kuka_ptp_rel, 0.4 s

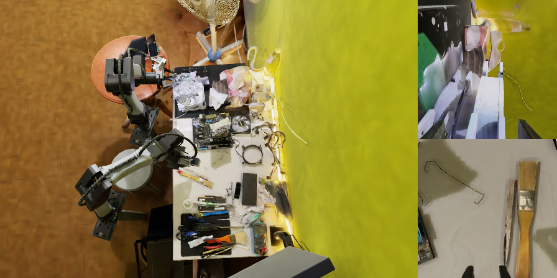R joints 59 106 73 -37 26 55, 277 90 78, 54 4 -84, -1 -100 -6, 22. L joints 110 92 27 -17 83 -10, 90 466 90, 93 35 -12, 11 6 99, 60. Camera 437 -119 1255, -9 28 -96, 96 29 0

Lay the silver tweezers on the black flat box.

R: PTP_REL {A1 -0.37, A2 1.20, A3 2.06, A4 -4.32, A5 0.41, A6 2.85}
R: GRIP(20.8)
L: PTP_REL {A1 -0.16, A2 -0.06, A3 0.11, A4 0.57, A5 -0.06, A6 -0.59}
L: GRIP(59.9)
